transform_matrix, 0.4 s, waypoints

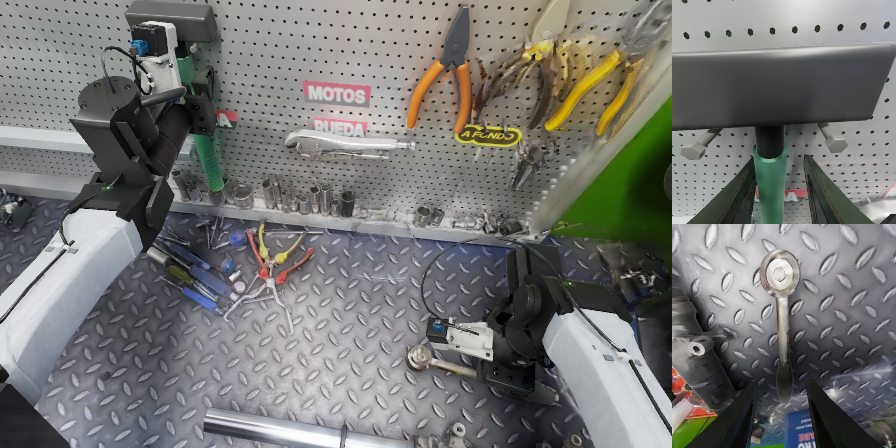R 308 -239 91, -1 0 -100, 99 -16 -1, 51. L 587 249 368, 100 0 1, 0 -100 -5, 48. Camera 131 -21 724, 54 7 -84, 13 -99 0
right matrix: 0.159 0.987 -0.011 0.308 0.987 -0.159 0.004 -0.239 0.003 -0.011 -1.000 0.091; gripper: 0.051
left matrix: -0.006 0.004 1.000 0.587 -0.045 -0.999 0.004 0.249 0.999 -0.045 0.007 0.368; gripper: 0.048

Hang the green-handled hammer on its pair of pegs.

right matrix: 0.159 0.987 -0.008 0.313 0.987 -0.159 0.000 -0.237 -0.002 -0.008 -1.000 0.067; gripper: 0.050
left matrix: -0.014 0.016 1.000 0.569 -0.060 -0.998 0.015 0.253 0.998 -0.060 0.015 0.376
